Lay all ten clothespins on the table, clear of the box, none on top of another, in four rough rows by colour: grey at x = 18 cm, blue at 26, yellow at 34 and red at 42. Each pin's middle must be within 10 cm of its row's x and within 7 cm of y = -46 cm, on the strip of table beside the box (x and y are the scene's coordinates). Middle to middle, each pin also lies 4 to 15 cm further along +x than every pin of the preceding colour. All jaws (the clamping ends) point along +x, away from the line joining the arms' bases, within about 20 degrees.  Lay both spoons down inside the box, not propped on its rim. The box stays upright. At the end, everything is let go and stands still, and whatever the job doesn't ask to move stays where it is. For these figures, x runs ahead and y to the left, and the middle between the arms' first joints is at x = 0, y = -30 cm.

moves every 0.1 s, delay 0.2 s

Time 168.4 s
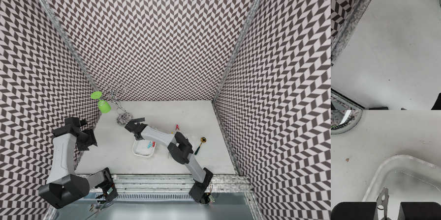C550 R449704353483584552597506522002 L380681323485595527586500551049

R499477500503499505499
R498477500503499505499
R499477500503500505499
R499477500503500505499
R499480500502500504499
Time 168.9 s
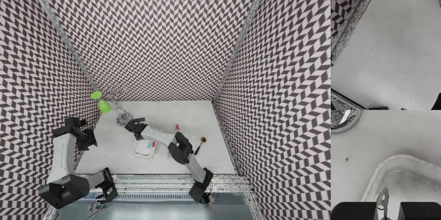C550 R450704353483584552597506522002 L380681323485595527586500551049

R500488500
R500497500
R500502500
R500503499
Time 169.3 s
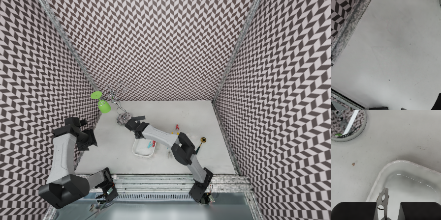C550 R449698353480582554597510522002 L380681323485595527586500551049

R500503499
R500503500
R500503500
R500503500
R500503499
R500502499
R500502499
R500502500
R499502500
R499502500
R499502500
R499502500
R499502500
R500503500
R500503500
R500503500
R500503500
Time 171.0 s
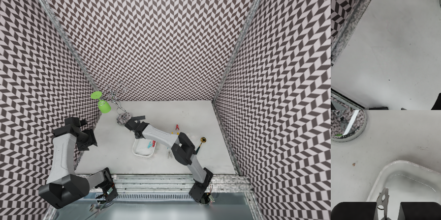C550 R449697353479582554597510522002 L380681323485595527586500551049

R511493491499498499499
R521483482497496499499
R532476476497497499499
R538468474499497500499
R539465476
R528476484
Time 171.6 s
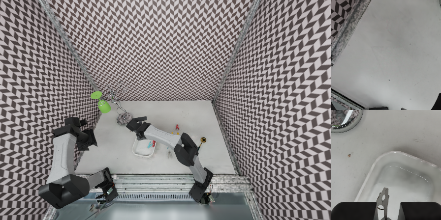C550 R455696348481584550597508523002 L380681323485595527586500551049

R531489483
R537500479499498498499
R542502476499498497499
R540501478
